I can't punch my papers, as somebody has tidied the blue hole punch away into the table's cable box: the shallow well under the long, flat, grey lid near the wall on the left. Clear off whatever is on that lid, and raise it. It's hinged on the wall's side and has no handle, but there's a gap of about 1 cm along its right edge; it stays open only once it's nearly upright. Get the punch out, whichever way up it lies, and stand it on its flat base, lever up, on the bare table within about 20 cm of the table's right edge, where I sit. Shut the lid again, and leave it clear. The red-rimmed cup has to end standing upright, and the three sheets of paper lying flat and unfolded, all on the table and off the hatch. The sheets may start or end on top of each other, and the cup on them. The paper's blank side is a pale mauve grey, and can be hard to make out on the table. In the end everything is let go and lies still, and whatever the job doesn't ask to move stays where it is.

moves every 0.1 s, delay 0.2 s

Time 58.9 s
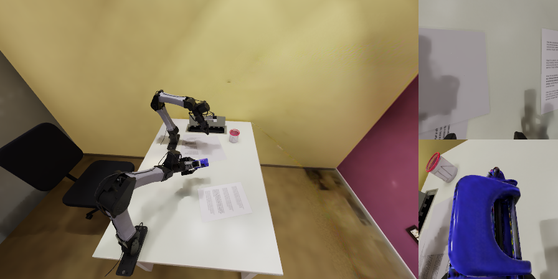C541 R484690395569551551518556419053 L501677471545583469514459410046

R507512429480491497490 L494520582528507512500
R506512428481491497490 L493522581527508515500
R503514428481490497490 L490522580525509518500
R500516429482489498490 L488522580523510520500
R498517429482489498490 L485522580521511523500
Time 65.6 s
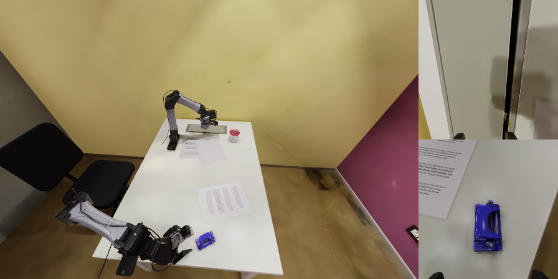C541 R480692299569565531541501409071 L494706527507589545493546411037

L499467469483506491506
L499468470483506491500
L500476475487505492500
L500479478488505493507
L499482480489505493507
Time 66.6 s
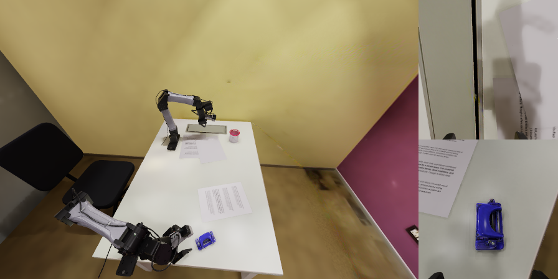C541 R479692299568566532541502409071 L493692515519596522491524403049

L502481487493503492500
L502482488493503492500
L502484490494503493500
L503486491496503493500
L503488491496503494500
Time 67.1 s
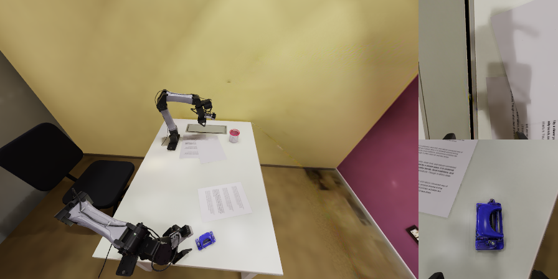C541 R479692299568566532541502409071 L493689514521596518491520402049

L503488492497503494500
L503488492497503494500
L503488492497503494500
L503489493498502494500
L503493495498502496500
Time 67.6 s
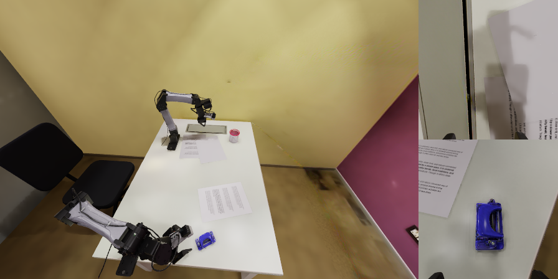C541 R479692299568566532541502409071 L493688513523596516490518402049

L502498497
L501501498
hold
hold
hold
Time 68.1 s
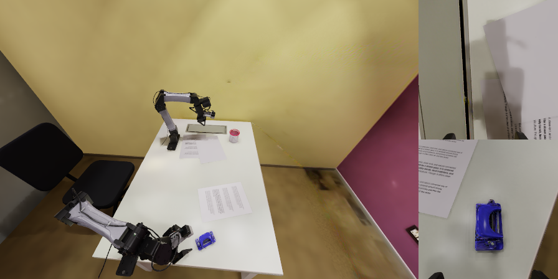C541 R480692299569566532541501409071 L493686511526596513489517402049

hold
hold
hold
hold
hold
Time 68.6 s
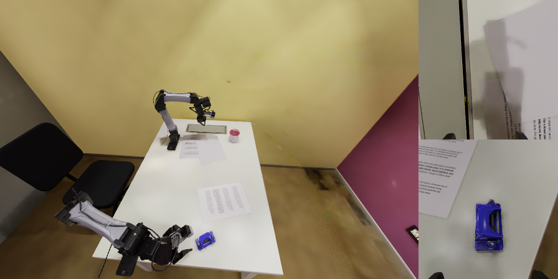C541 R480692299569566532541502409071 L493686511526596513489517402049

hold
hold
hold
hold
hold
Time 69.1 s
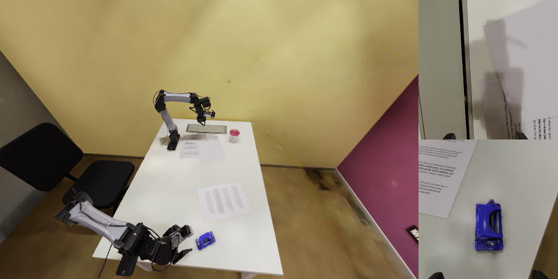C541 R480692299569566532541502409071 L493686511526596513489517402049

done
